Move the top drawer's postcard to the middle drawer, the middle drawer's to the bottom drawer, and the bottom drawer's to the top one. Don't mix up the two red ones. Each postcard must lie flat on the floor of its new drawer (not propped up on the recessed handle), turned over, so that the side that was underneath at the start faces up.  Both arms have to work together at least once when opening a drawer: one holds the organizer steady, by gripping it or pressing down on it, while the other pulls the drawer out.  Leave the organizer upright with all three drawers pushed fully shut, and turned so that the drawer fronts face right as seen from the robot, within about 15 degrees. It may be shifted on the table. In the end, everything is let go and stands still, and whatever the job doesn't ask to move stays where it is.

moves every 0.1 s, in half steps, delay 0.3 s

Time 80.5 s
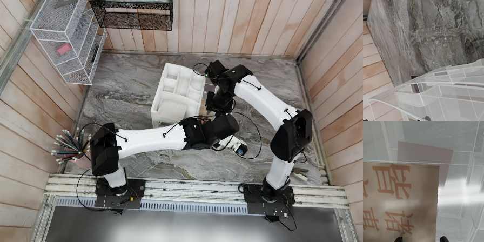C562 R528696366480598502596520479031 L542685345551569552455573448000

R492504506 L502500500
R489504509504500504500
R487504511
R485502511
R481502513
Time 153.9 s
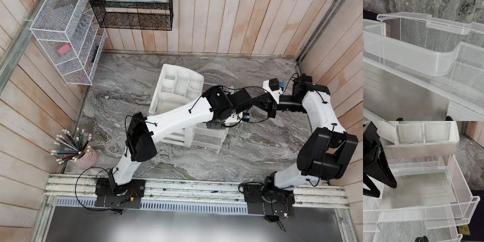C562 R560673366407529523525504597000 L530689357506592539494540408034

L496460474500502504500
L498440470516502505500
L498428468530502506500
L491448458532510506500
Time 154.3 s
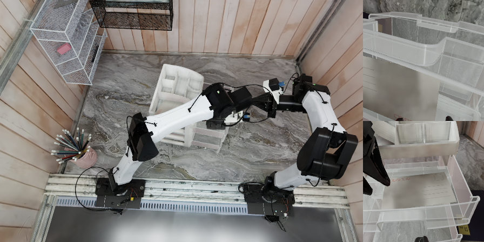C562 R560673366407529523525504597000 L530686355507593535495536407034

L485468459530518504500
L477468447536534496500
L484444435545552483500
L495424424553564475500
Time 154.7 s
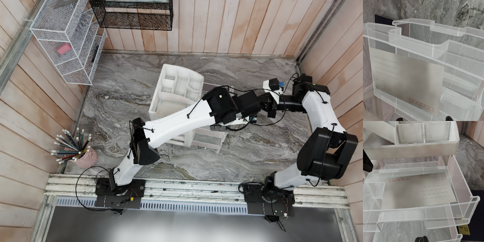C562 R560673366407529523525504597000 L532678351508588547492547412034

L509416421556572468500
L516432441548560473500
L517448457541548479500
L521462479529530486500
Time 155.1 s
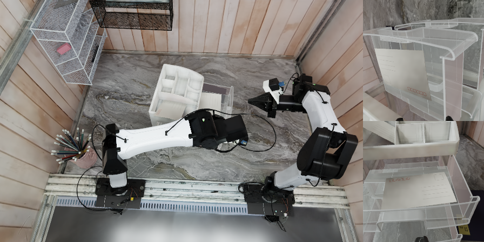C562 R560673366407529523525504597000 L527674339524578558474563427034

L515478491518518493500
L510484495510510495500
L504490494506506498500
L500494494504504498500
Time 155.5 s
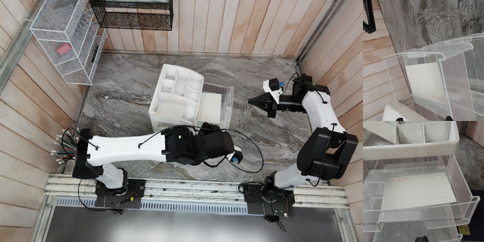C562 R560673366407529523525504597000 L528667332544564563466577446034

L498496492504504498500
L498498492
L496496494
L498494498
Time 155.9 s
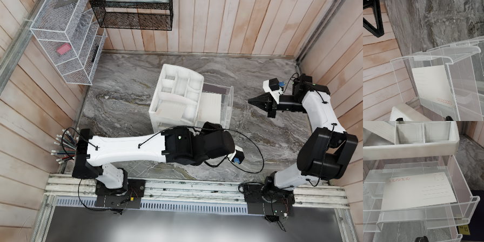C562 R560673366407529523525504597000 L530666332546562564466579449034

hold
hold
hold
hold
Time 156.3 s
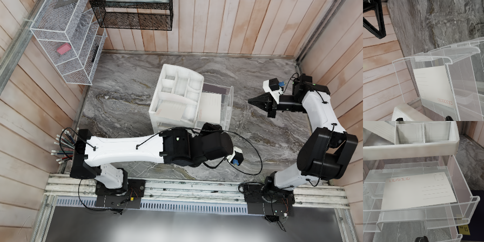C562 R560673366407529523525504597000 L529666332548560564466580450034

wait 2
R493508488
R487514479
R469528456502504498500
R456530441510506497500
R448534433514508495500
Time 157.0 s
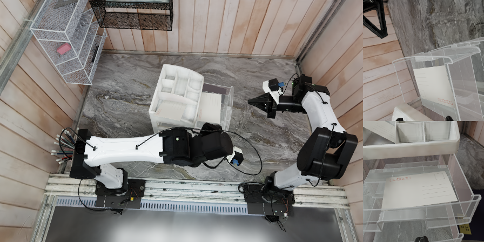C562 R559675365407529523525506597000 L529666332548560564466580450034

R450532445516510495500
R446528467514512497500
R439522484514512497500
R427502515514512499500
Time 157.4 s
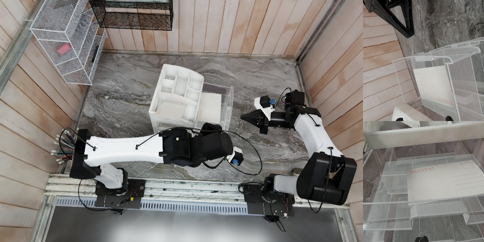C562 R552683352407530523527507596000 L529666332548560564466580450034

R420484541514512501500
R413474558514514503500
R410472562512516503500
R412472562514516505500
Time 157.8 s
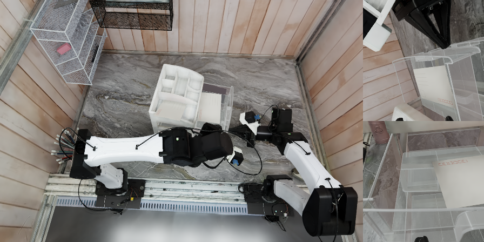C562 R540690343408532523526506596000 L529666332548560564466580450034

R414468560514518505500
R420460559518516507500
R424448559521516509500
R437446556521514511500
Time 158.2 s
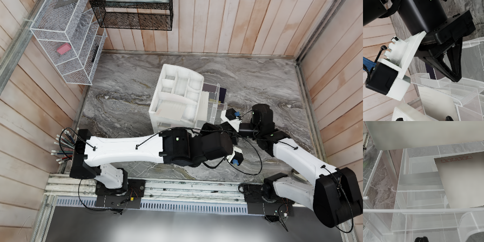C562 R525693346409535521526508596000 L529666332548560564466580450034

R447446551521512511500
R457446545521510513500 L492494495500500500533
R460448539521508513500 L483488491502498500533
R470450532519506511500 L459468479506494496518
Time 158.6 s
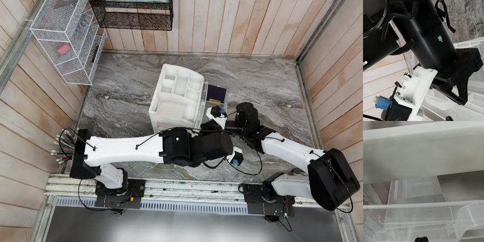C562 R514694350410536524528508596000 L529666332548560564466580450034

R478450527519506511500 L436450470510488493500
R500448524519506511500 L418442471512484493500
R519448519519504511500 L407444482512480493500
R556452525519502511500 L398460504510480495500
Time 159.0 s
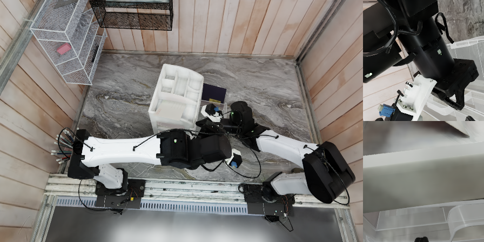C562 R510694353410536526530507595000 L527664329548559565466580451067

R586458527517500511500 L393470521508480498500
R604480530514494507500 L386486531506482498500
R604496526512486505500 L386500535506484502500
R600508522510480505500 L390508537506486504500
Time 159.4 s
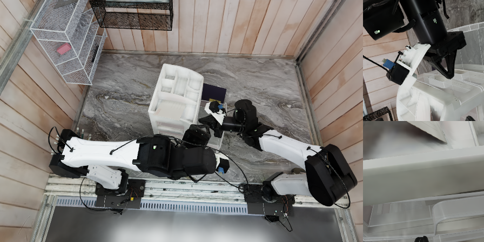C562 R516691356411534530534506594000 L514656325547555570472584453067

R595514520512478505500 L392506541504484504500
R587518515514476505500 L416504533504488504500
R581522509516478505500 L439502524504492506500
R578532503516478505500 L471504514504496508500
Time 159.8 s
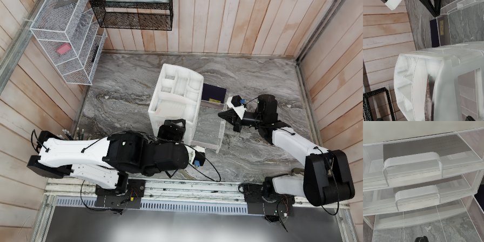C562 R536694363412533533537507592000 L496655329544552573478585452067

R580542499516480505500 L489506509503498510500
R564532496516482505500 L496506506503498510500
R544520491518484505500 L496504506502498508500
R515498487518486505500 L498504506502498508500
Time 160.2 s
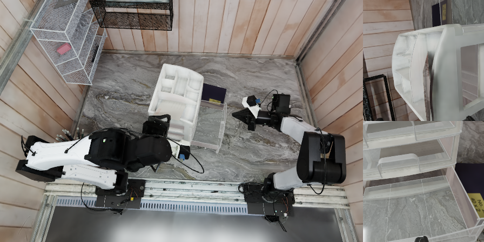C562 R552702367410533530534508594000 L487655332541551575481586452067

R501486492516488507500 L498502506502498506500
R498482496512492507500 L498502504
R498482504510494505500 L498498504
R498484506508496505500 L498498502
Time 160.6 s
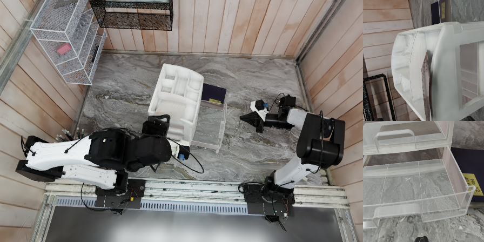C562 R560708366409533526529505596000 L487655332540552575480586452067

R500484508506498506500
R500488506506500506500
R500492502
R500496502
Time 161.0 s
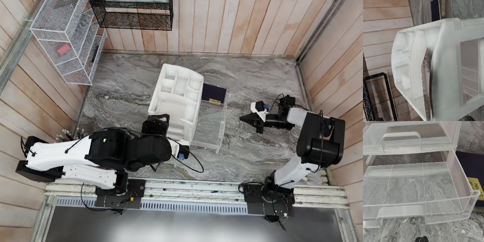C562 R559707366408531524526502596000 L486655333539552576479586453067

hold
hold
hold
hold
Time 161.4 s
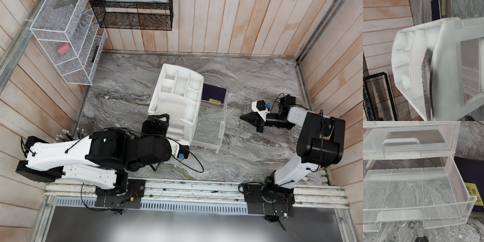C562 R559705366407529525526501597000 L486655333539551576479586453067

hold
hold
R500502496
hold
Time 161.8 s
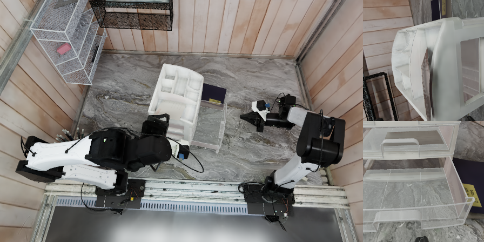C562 R559705367408529525526499597000 L486655333539551576479586453067

hold
hold
hold
L502502506500498500500
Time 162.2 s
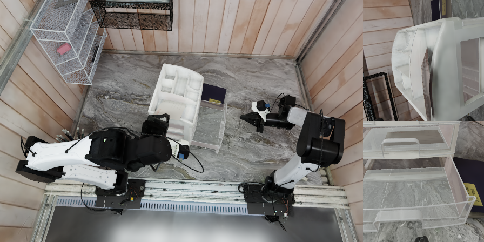C562 R559706366408529525526500596000 L486655333539551576479586453067

L505504512500494500500
L510512527500486500500
L516520539500480498500
L523526549500476498500
L525532553500474498500
L523530543500480498500
L516524531500484496500
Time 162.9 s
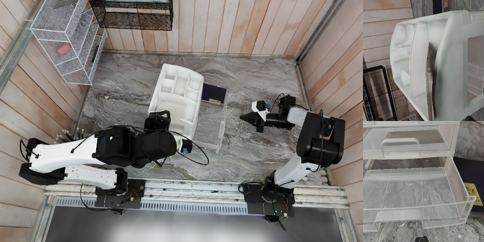C562 R559706366408529525526500596000 L487657339530552580483585451067

L509510513502492494491
L504506506502494494491
L502504502500496496476
L500504500500498498481
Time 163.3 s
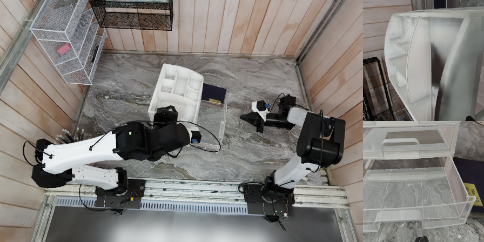C562 R559705366408529525526500596000 L490660344523552582486585450065

L500502498500498498471
L500500496500498500480
L500498496500498500477
L500496496500498500487
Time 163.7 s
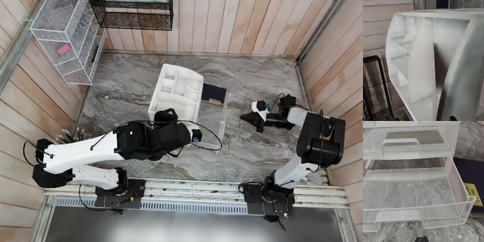C562 R559705366408529525526500596000 L490660344522552583488586450036

L500496496500500498486
L500498496500500498493
hold
hold
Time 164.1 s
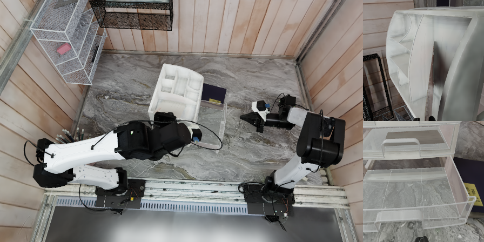C562 R559705366408529525526500596000 L490660344521552583488586450005

hold
L502496500
L502496500
L502496502
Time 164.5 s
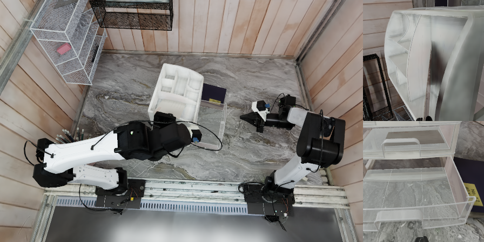C562 R559705366408529525526500596000 L490660344521552583487585449002

L502496502
L502496502
L502496502
L502496502
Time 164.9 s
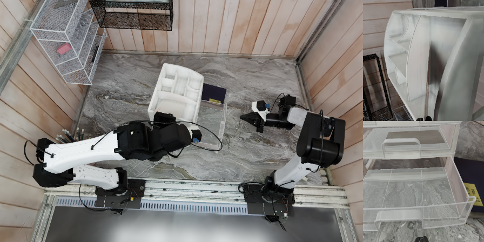C562 R559705366408529525526500596000 L490660344521553582488585449002

L502496502
hold
hold
hold
hold
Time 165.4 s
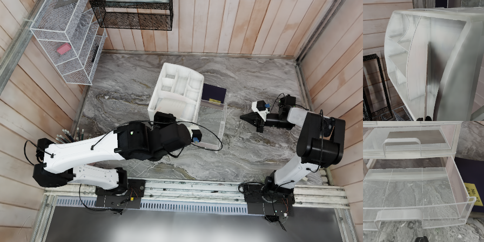C562 R559705366408529525526500596000 L490660344521552583488585449002

hold
L498492498504502500499
L498486494506504500499
L505462488522510495499
L511442481536514492499
L539442482541514489500
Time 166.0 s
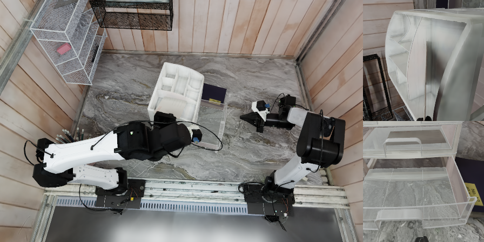C562 R559706366408529525526500596000 L490659344522552583489586450001

L561450488542512491500
L598480498528506500500
L622504500514502505500
L640518501504500508500
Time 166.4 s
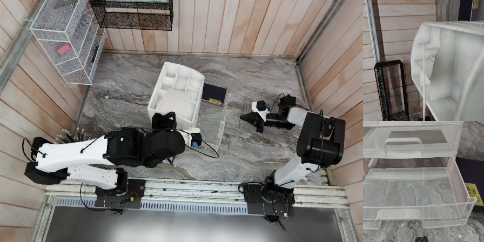C562 R559706366408529525526500596000 L493649341532535588493594466001

L646520499
L634528502496502502500
L621530506494502498500
L589566516490500501500
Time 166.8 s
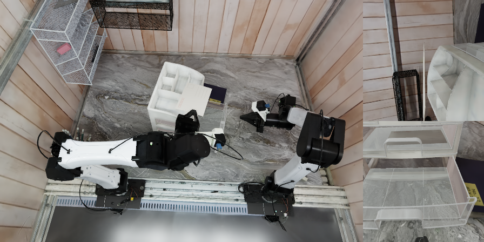C562 R559706366408529525526500596000 L512649342531526591492597475001

L564598526486500505500
L536626538482498507500
L525646545478500507500
L525662543477502509500
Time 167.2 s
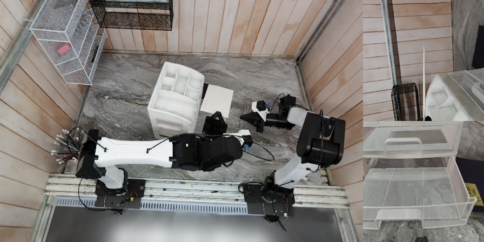C562 R559706366408529525526500596000 L530653343530526592493597475001

L527666540474504508500
L528662538474504506500
L526662538474504504500
L522634529476504503500
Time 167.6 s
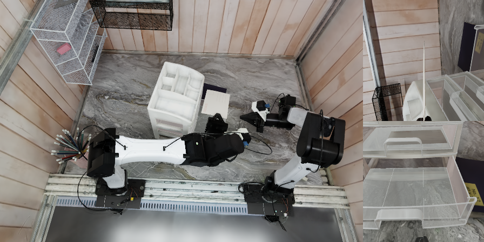C562 R559706366408529525526500596000 L532671351525531592492595470001

L517608519480504503500
L514570505484506501500
L508552498486506501500
L502548496486506505500
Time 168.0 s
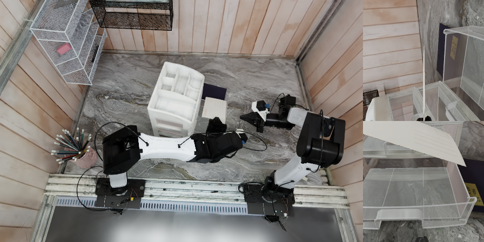C562 R559706366408529525526500596000 L534690357522538590491592463001

L500550496487506509500
L498550496487506511500
L496550496487506511500
L496546494489504511500
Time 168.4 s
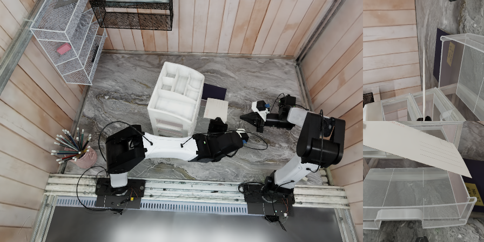C562 R559706366408529525526500596000 L536691358524538589494592462001

L496534494493504508500
L498518496494502506500
L498506498
hold
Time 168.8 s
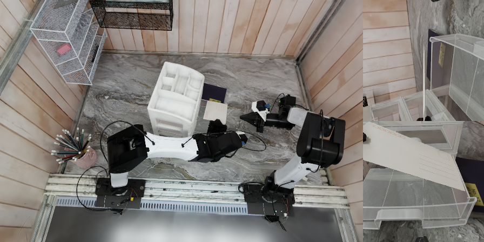C562 R559706366408529525526500596000 L536696358524542587491590458001

L500496502
L502492502
L502492502
L502492502
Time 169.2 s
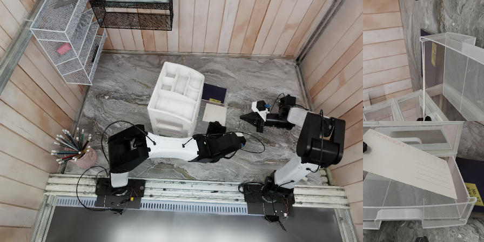C562 R559706366408529525526500596000 L535699357524545586488589456001

L502492502
L502492502
L502492502
L502492502
L502494502
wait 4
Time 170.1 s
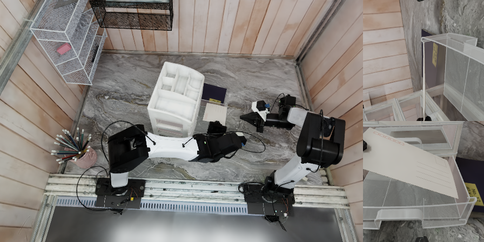C562 R559706366408529525526500596000 L536698357524545586489589456001

L494504500
L490508503498498500500
L480520503492494500500
L474534506488490503500
L474546504486488503499
L482554503486488503500
L490558501488490503500
L494554502488490501499
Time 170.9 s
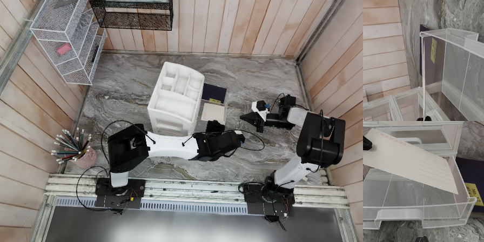C562 R559706366408529525526500596000 L533699359521547586491588454001

L496542500490492501500
L496530500492494499499
L498514500494498498514
L500506502494500500512
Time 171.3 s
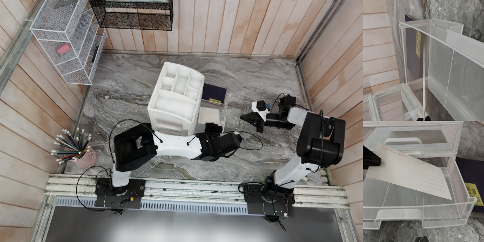C562 R559706366408529525526500596000 L531707360514551585492586450001

L500504504488500501524
L502506506480500503515
L500518502468502504516
L496534498460502508508
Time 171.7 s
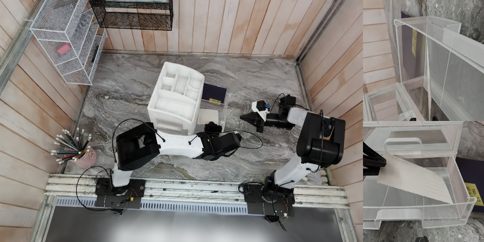C562 R559706366408529525526500596000 L531708361512552585494585448016

L489552489455504511500
L485566483453504511500
L479572477451506511500
L477570477451504511500
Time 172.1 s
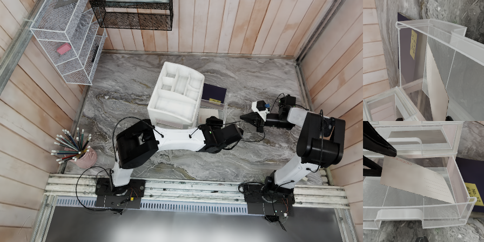C562 R559706366408529525526500596000 L532707364512561579496579439035

L480564475450504509500
L482560475450504507500
L484552467452504507500
L484546461454504507500
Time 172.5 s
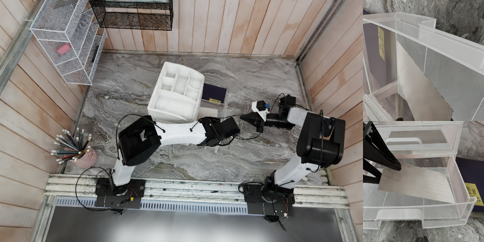C562 R559706366408529525526500596000 L529715363509576565493565425035

L485536453456504507500
L485530447458504507500
L485524449462504508500
L485520453466504508500
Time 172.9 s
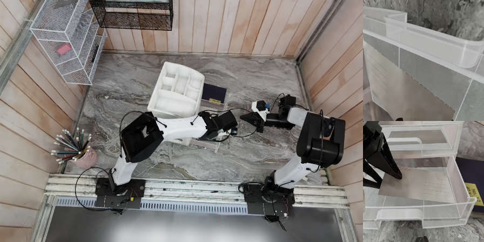C562 R559706366408529525526500596000 L527721362508587549492550414035

L488510461474502508500
L488502465480502505500
L492480470492502504500
L494460472500502504500
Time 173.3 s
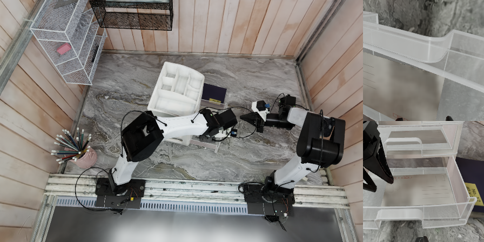C562 R559706366408529525526500596000 L527722357507593537491537408035

L500432470518502501500
L504408468534502496500
L501414458536512492500
L493430458533518490500
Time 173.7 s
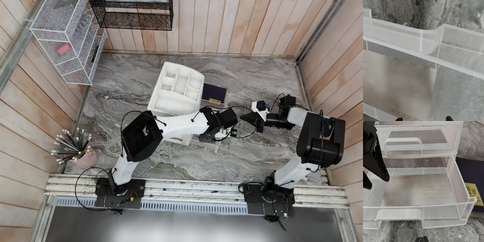C562 R559706366408529525526500596000 L526720356505594535491535407035

L483452447537534490500
L486460433543552487500
L495452420551564483500
L511436417555570477500
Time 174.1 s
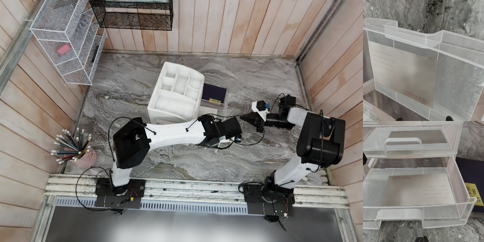C562 R559706366408529525526500596000 L528709349512586549487551415035

L520436439549560475500
L521446455541548477500
L519462477527530484500
L513476489517518491500
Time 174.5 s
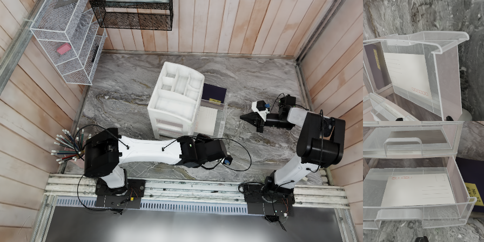C562 R559706366408529525526500596000 L524704336534573559467568435035

L510484493510510495500
L503490492506506498500
L499494490504506498500
L499496490502506498500
